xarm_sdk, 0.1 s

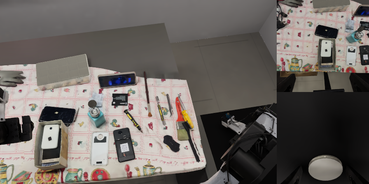R 194 -502 12, -2 1 -100, 50 -87 -2, 75. L 279 267 304, 45 -3 -89, -4 -100 1, 95. Camera -9 -51 958, 47 -8 -88, -16 -99 0
right.set_servo_cartesian([194.1, -502.4, 11.6, -179.0, 0.6, 29.8])
right.set_gripper_position(676)
left.set_servo_cartesian([279.0, 266.8, 303.9, 179.1, -26.7, -1.7])
left.set_gripper_position(850)

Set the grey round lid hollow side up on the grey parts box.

right.set_servo_cartesian([194.2, -502.6, 11.6, -179.1, 0.6, 29.9])
right.set_gripper_position(643)
